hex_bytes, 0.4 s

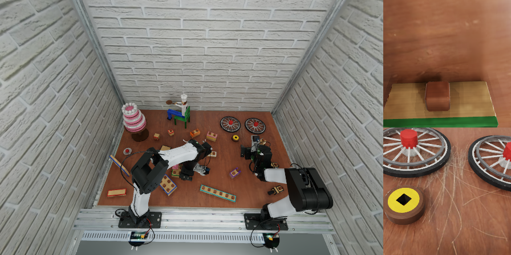R 364 813 501, 0 42 91, 100 -8 4, 93. L -24 844 351, -26 96 4, -17 -1 -99, 89. Camera 889, 1 79 62, 100 -1 0

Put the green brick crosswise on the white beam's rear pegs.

8008008008008008000008017FA8928058047FE0DD
